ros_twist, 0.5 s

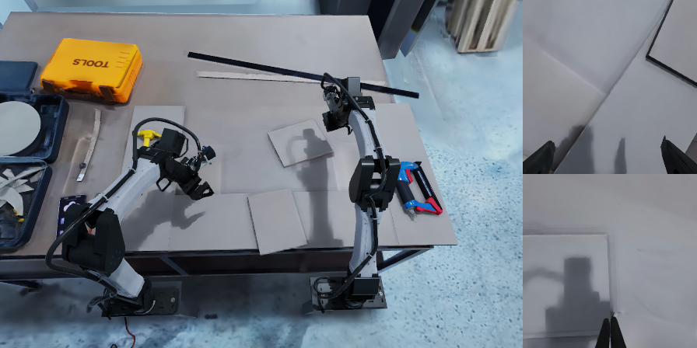R 576 -305 110, 45 10 -89, 31 -95 5, 0. L 337 141 118, 12 -46 -88, -80 -57 18, 92. Camera -88 -24 985, 46 -3 -89, -3 -100 1

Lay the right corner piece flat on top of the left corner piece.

right_twist: {linear: {x: 0.062, y: -0.017, z: -0.012}, angular: {x: -0.09, y: -0.08, z: 0.00}}
right_gripper: {position: 0.000}
left_twist: {linear: {x: 0.001, y: 0.001, z: 0.000}, angular: {x: 0.00, y: 0.00, z: 0.00}}
left_gripper: {position: 0.091}
